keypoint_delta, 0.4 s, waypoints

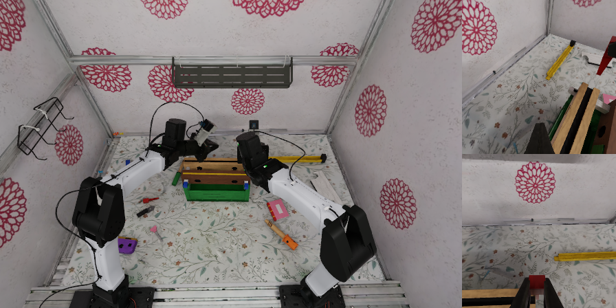R 70 623 558, 4 45 89, 100 -2 -3, 15. L -65 665 592, 77 45 46, 53 -2 -85, 0. Camera 881, -1 77 64, 100 1 0

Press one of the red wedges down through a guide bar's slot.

R487518510511477509481479510
